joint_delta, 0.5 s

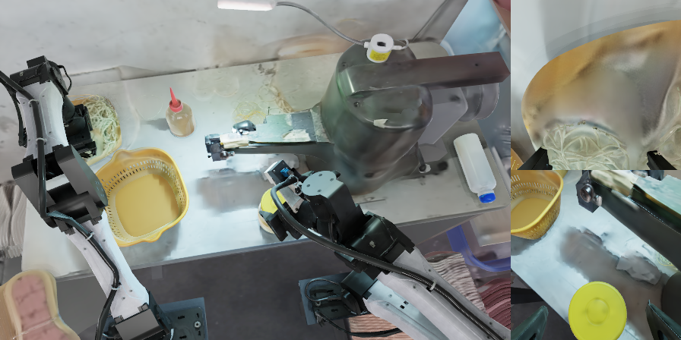R joints 32 42 33 -35 -3 -4, 208 -78 152, 60 43 -67, 60 -80 2, 92. L joints 16 142 131 -79 0 -86, 459 351 45, -2 1 -100, 98 20 -1, 70. Camera -18 17 874, 38 -7 -92, -16 -99 1

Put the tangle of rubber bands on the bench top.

R499593497497503505500 L496391439517499501499
